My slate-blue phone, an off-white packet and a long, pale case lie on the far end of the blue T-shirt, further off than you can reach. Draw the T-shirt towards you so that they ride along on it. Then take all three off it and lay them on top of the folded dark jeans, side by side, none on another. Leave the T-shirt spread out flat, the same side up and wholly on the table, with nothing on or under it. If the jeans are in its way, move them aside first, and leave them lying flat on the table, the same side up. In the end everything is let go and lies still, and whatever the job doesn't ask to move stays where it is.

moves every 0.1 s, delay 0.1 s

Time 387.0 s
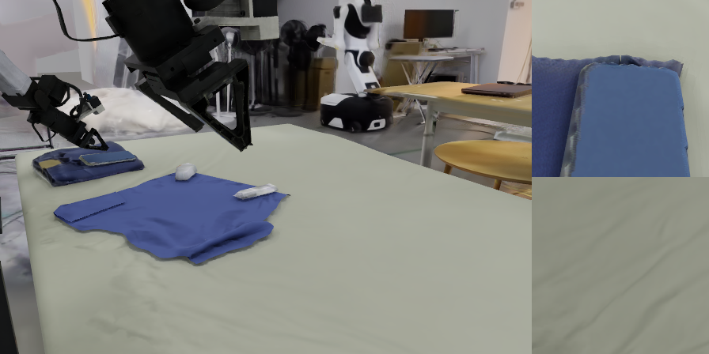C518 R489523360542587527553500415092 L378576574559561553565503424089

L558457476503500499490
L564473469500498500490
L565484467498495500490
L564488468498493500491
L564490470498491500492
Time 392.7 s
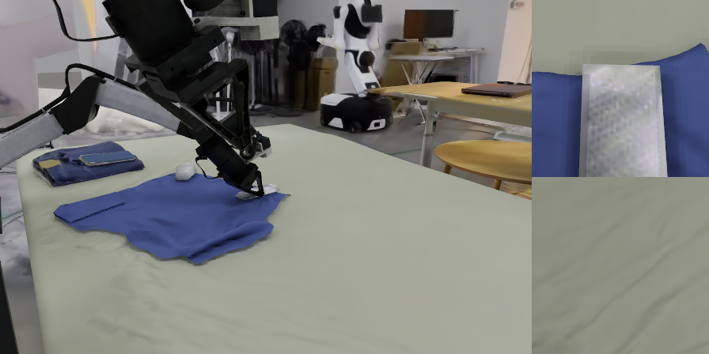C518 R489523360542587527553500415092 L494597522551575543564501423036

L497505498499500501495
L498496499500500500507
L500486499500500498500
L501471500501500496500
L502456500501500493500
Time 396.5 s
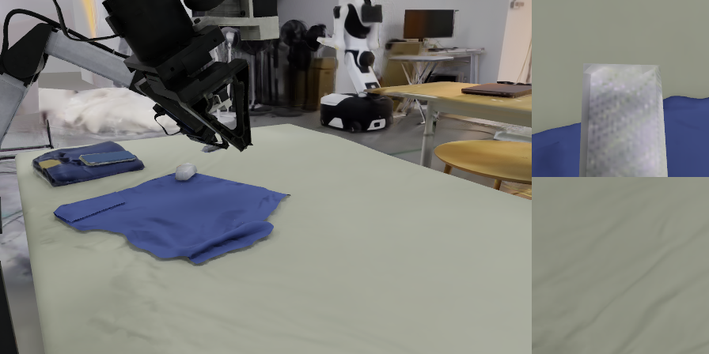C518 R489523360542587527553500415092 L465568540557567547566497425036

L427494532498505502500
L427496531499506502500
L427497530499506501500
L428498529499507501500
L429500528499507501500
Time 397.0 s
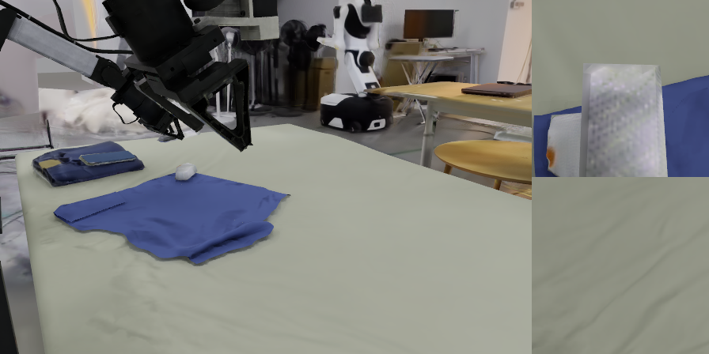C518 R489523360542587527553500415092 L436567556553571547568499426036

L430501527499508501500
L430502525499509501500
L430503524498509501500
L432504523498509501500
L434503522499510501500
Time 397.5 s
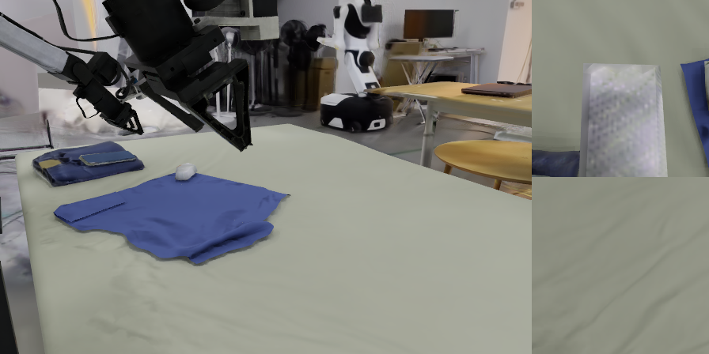C518 R489523360542587527553500415092 L404568573549574547569500427036

L435502522500510500500
L439501524501511499500
L443500527502511498500
L456510525502511498500
L466521519502510498500
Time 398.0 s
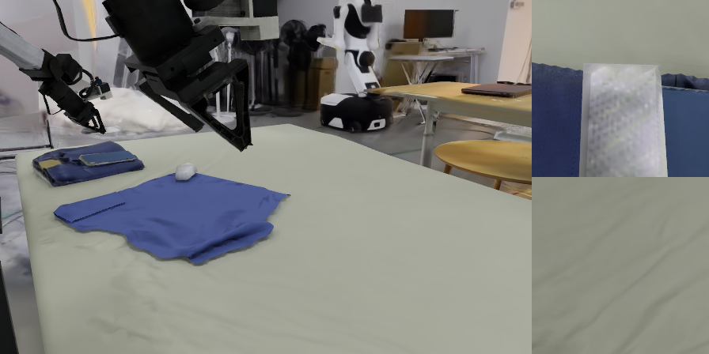C518 R489523360542587527553500415092 L373570587546577544568501427036

L484529508501509497500
L495531503501508496500
L502529496500506496500
L503533489496505496500
L503530488495503496500
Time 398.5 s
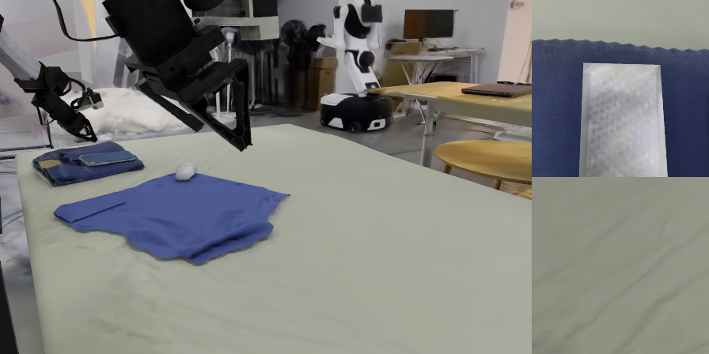C518 R489523360542587527553500415092 L366579593548575545564505423036

L502526489496502496500
L502519489496502496500
L502515489496502496500
L502511490496502496500
L502511490496502496500
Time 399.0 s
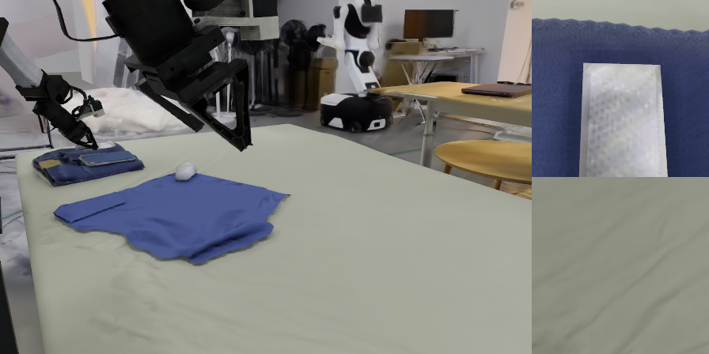C518 R489523360542587527553500415092 L366584593549575544563504422036

L502511490496502496515
L502511490496502496515
L501509491497501497508
L501506494
L500503497
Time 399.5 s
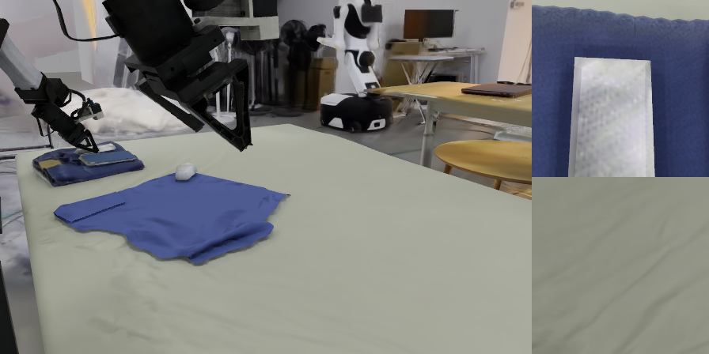C518 R489523360542587527553500415092 L366586591552575541562500422050

hold
L500490500503500499500
L500479502506500499500
L501454503508500498500
L501430504511500498500
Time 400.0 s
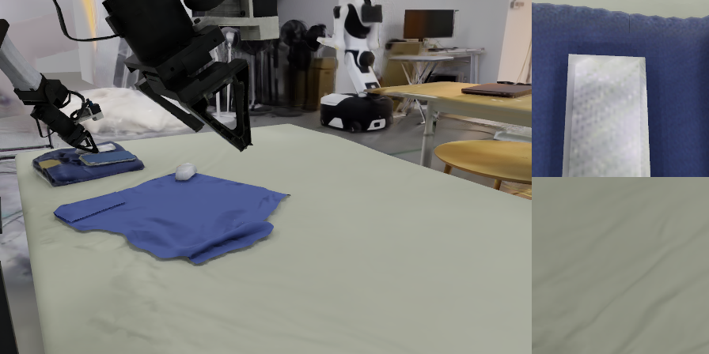C518 R489523360542587527553500415092 L366586590553575541562499421050

L522422498509494499520
L542424494508487500520
L560449481500480502524
L565469476495473503516
L561483477492466504513
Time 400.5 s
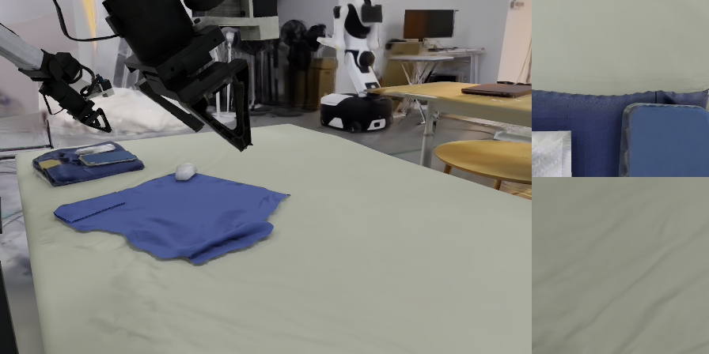C518 R489523360542587527553500415092 L382568583550574544565502424081

L558486479492461504507
L559489482494457504500
L560497483494455504500
L558501484495455503500
L557497486497456502500
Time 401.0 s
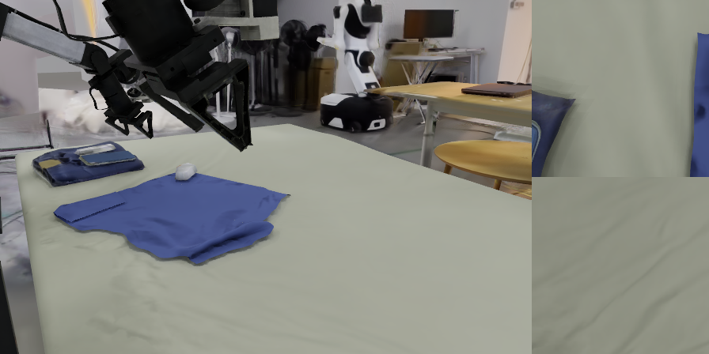C518 R489523360542587527553500415092 L412570566525588541586499449091

L553493489500459500500
L552491491502463498500
L544491493503468497500
L539491494504473496500
L528490497505479496500
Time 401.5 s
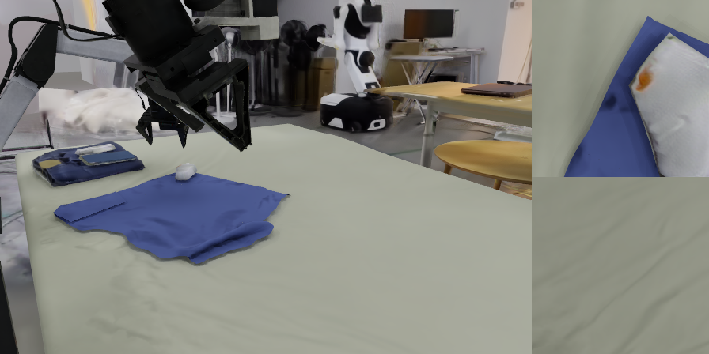C518 R489523360542587527553500415092 L432574557500594535599505486091

L521490499506484496500
L512489501506489497500
L507489503506493498500
L504490502506496499500
L503490502506497500500
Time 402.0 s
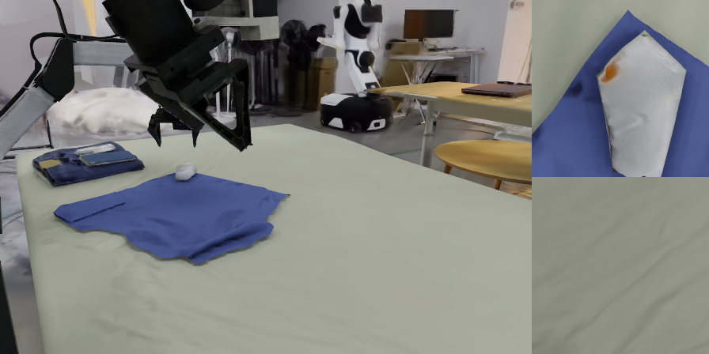C518 R489523360542587527553500415092 L439574556498594534600502501091

L502491502506498501500
L502491502506498501500
L502493501505499500500
L501496501504499500500
L500498501
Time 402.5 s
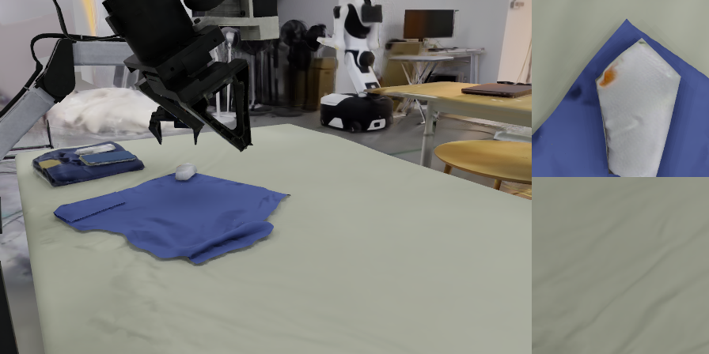C518 R489523360542587527553500415092 L439572556497592538600502502091

L500498501
hold
hold
hold
hold
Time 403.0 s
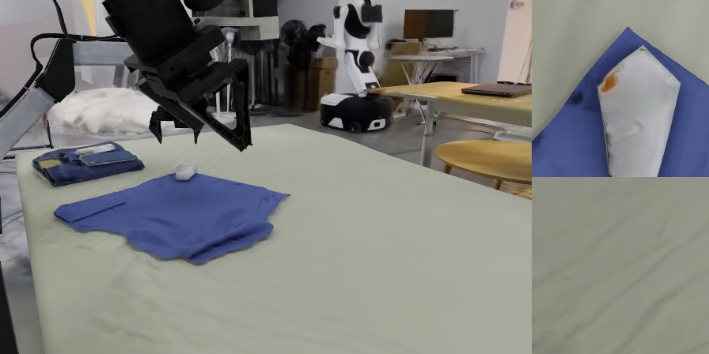C518 R489523360542587527553500415092 L439572556496592540600502503091

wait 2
L500510503498501500500
L500521508
L499534513496502501500
L499544515495503502500
L496547516494503503495
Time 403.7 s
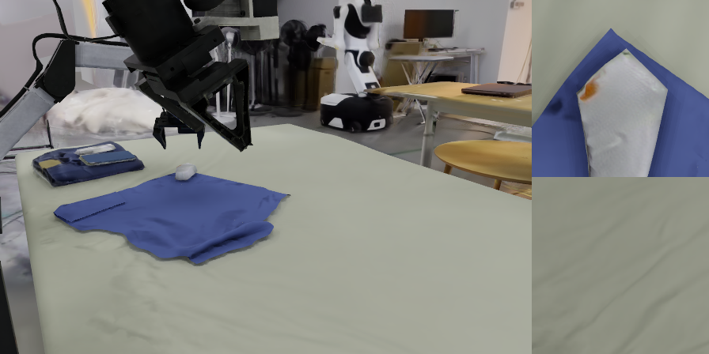C518 R489523360542587527553500415092 L442576558500591541600499502091

L493551515494502505495
L493547511495502505494
L495542509496502503494
L494535506496502503494
L493531505496501503500
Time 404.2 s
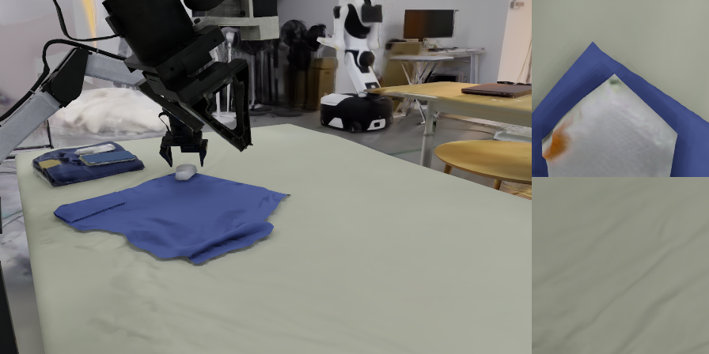C518 R489523360542587527553500415092 L443591562500592539600499501081

L493524504496501503494
L493518504497501503494
L493514504497501503494
L493513504497500503494
L493513504497500503494
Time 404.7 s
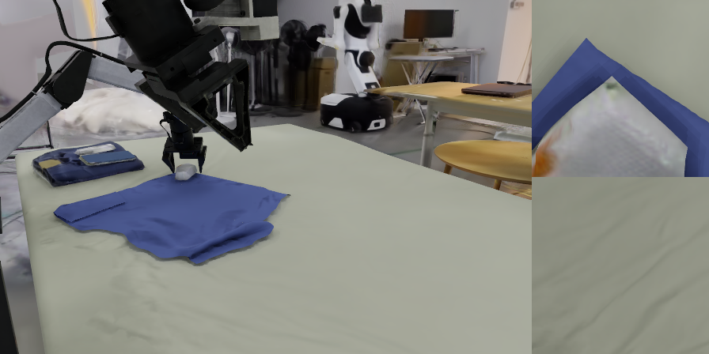C518 R489523360542587527553500415092 L443595563500592539600500500070

L493512504497500502494
L494509504497500502494
L497505502498500501494
L499504500499501501494
L499504500499500501494
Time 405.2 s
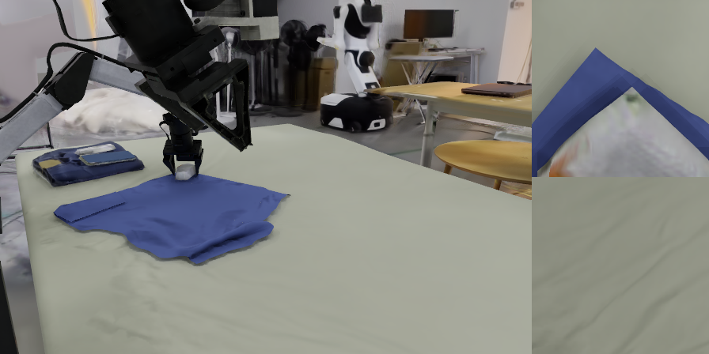C518 R489523360542587527553500415092 L442597564498593537600502500061

L499503500499500501494
L499503500499500500495
L500503500500500500507
L500494500501500499500
L502484502502500497500
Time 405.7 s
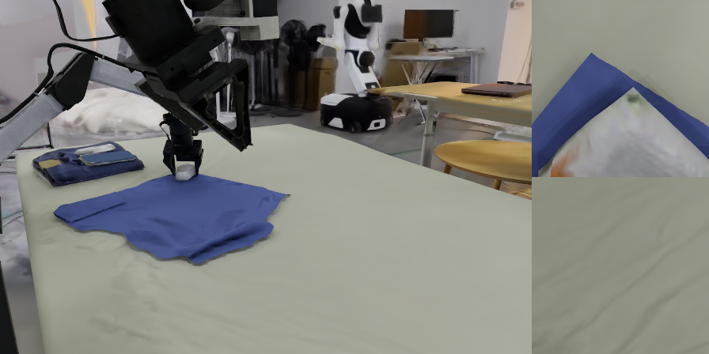C518 R489523360542587527553500415092 L442597564498593537600502500060

L503470502504500494500
L504455503506500492500
L505435504509500489500
L507417505511500485500
L508412506512500484500
L507418505512500485500
